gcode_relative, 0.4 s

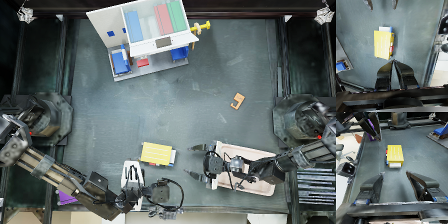R -139 -59 53, 13 89 -45, 99 -14 0, 63. L -176 97 82, 31 -20 -93, -95 -2 -32, 0. Camera -112 0 867, 17 1 -99, 1 -100 -1

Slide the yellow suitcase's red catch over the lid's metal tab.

T1 G91 G1 X3.6 Y13.5 Z-14.6 A-0.4 B0.3 C-0.4 S63.0
T2 G91 G1 X6.6 Y-5.8 Z-14.0 A-0.4 B0.3 C0.1 S0.0
